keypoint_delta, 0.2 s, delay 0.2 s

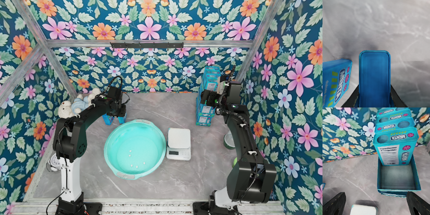R 247 617 570, -15 54 83, 96 27 0, 92. L -249 823 621, 4 89 45, 100 0 -9, 33. Camera 905, 0 78 63, 100 0 0

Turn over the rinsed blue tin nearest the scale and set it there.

R489501457462471481453518498 L493471498501492510523497508
